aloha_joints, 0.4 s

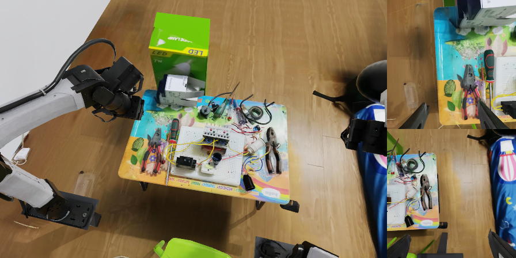R joints -12 77 100 -85 -5 -11, 274 -413 322, 49 0 -87, 1 -100 1, 92. L joints -33 92 80 -60 -10 -32, 316 203 171, 36 -2 -93, 2 -100 2, 62. Camera -46 -77 814, 47 10 -88, 21 -98 0
[-0.573, 1.606, 1.391, -1.039, -0.172, -0.558, 0.67, -0.217, 1.343, 1.738, -1.475, -0.091, -0.199, 1.00]

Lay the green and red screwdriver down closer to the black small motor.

[-0.662, 1.761, 1.466, -0.971, -0.193, -0.694, 0.60, -0.217, 1.343, 1.738, -1.475, -0.091, -0.199, 1.00]
